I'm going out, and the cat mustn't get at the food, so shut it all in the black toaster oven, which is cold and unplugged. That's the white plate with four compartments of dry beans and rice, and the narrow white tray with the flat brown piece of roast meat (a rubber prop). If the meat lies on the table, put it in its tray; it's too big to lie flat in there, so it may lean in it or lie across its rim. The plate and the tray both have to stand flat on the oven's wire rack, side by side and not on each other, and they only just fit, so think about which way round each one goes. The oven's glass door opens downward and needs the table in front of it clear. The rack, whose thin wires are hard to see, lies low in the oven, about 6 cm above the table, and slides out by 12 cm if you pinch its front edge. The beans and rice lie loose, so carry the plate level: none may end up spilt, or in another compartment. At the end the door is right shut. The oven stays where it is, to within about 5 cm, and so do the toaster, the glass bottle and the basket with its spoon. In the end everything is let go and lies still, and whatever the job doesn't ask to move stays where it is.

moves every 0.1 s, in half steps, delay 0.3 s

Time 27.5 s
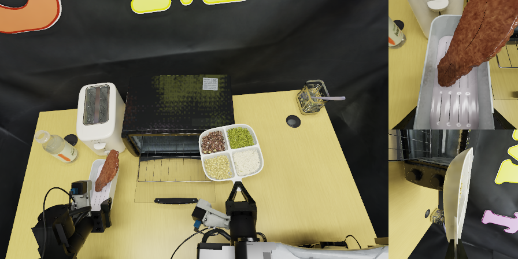C564 R525648282503532595487406532004 L428677277500571571600500500072

R417494470513494522497
R423506475513494520497
R432508478514494518497
R439520485514494516497
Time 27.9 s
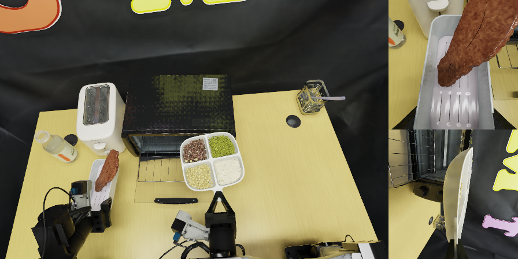C564 R512650277500532595489406532004 L428677277500570571600500500072

R441530490514496518497
R450526493514496514497
R456532494514498512497
R458530496514498514497
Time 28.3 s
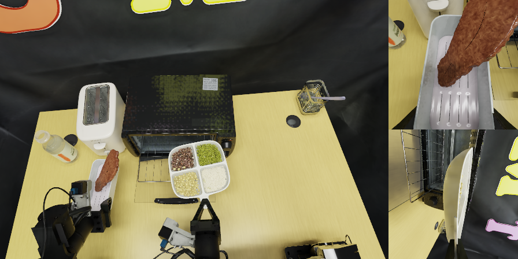C564 R504659274499532595491406532004 L428677277500570571600500500072

R460528496514496514497
R466514497514496514497
R474506498515496510497
R476506499515496508497
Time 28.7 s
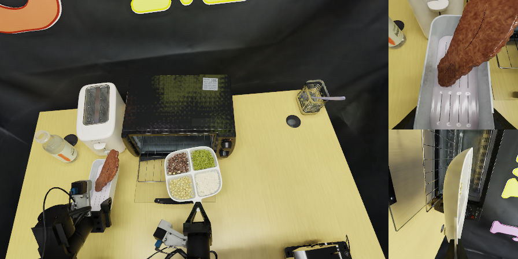C564 R500670273500532595492406532004 L428677277500570571600500500072

R478506499515496506497
R480500499515496506497
R480496499515496508497
R478494499515496510497
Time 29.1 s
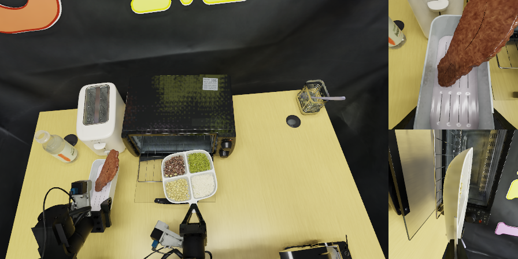C564 R497675273499532595494405532004 L428677277500570571600500500072

R478494499515496508497
R478496501515496508497
R478490499515496510497
R480482499515496510497
